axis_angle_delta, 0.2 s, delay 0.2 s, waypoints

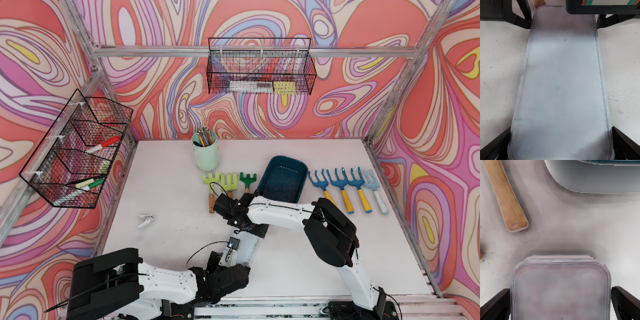R 291 24 33, 35 -16 -92, -41 -91 0, 96. L 159 87 27, 67 -30 -68, -41 -91 -1, 92. Camera -123 67 899, 64 -1 -77, -1 -100 0

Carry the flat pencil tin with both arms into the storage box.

right position: -1.1 0.3 -0.5; rotation: -0.81 0.56 -0.19 1.4; gripper: 9.6
left position: 0.0 -0.1 0.0; rotation: -0.05 -0.05 -1.00 0.7; gripper: 5.1
